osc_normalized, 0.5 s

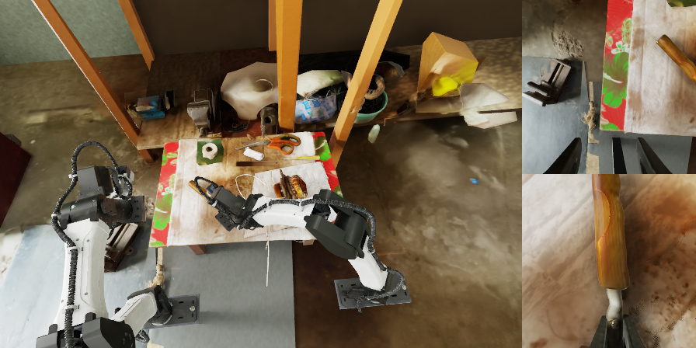R 287 112 16, 41 35 -85, 67 -74 1, 13. L 256 351 173, 41 1 -91, 1 -100 -1, 50. Camera -85 8 904, 50 -2 -87, -9 -100 -3

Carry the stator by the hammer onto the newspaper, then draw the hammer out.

[-0.002, -0.001, -0.011, -0.010, 0.000, -0.002, 1.00, -0.001, -0.002, -0.002, 0.000, 0.000, 0.000, -0.06]
